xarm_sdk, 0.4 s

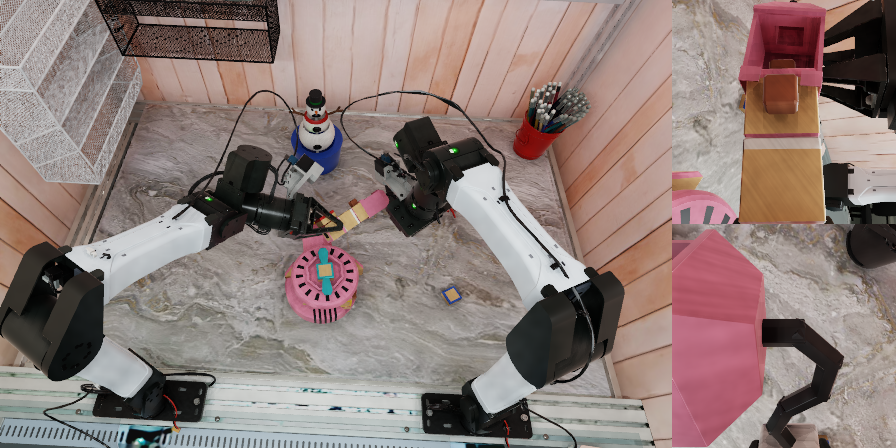R 312 -161 178, 19 9 -98, 61 -79 5, 23. L 283 -21 201, 1 -94 -35, -32 -34 89, 31. Camera -91 -30 853, 50 1 -86, 4 -100 2
right.set_servo_cartesian([312.2, -161.2, 177.7, 177.1, -11.8, 38.5])
right.set_gripper_position(217)
left.set_servo_cartesian([282.7, -21.1, 200.8, 111.8, -17.3, -6.3])
left.set_gripper_position(288)

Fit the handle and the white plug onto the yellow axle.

right.set_servo_cartesian([290.5, -139.4, 179.2, 181.5, -12.5, 40.5])
right.set_gripper_position(97)
left.set_servo_cartesian([286.5, -24.6, 206.7, 111.1, -19.7, -6.2])
left.set_gripper_position(170)
